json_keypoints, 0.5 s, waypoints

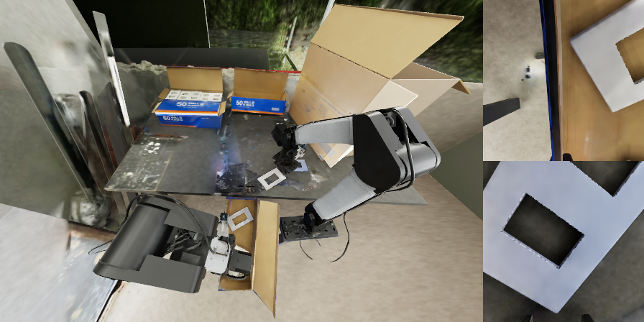R 251 -253 17, 6 -17 -98, -86 -50 3, 32. L 7 48 -124, 44 1 -90, -11 -99 -7, 4. Camera -86 -3 559, 59 -8 -80, -8 -100 4
{"right": {"points": [243.1, -232.7, 134.8, 273.1, -240.5, 16.0, 228.4, -266.5, 17.7]}, "left": {"points": [-45.7, 46.0, -16.3, 5.4, 35.8, -125.0, 8.0, 59.4, -123.4]}}

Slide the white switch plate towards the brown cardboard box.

{"right": {"points": [245.4, -232.2, 134.0, 278.0, -238.5, 15.8, 233.0, -264.2, 16.2]}, "left": {"points": [-47.3, 31.0, -14.0, 2.9, 15.0, -122.2, 5.6, 34.8, -122.1]}}
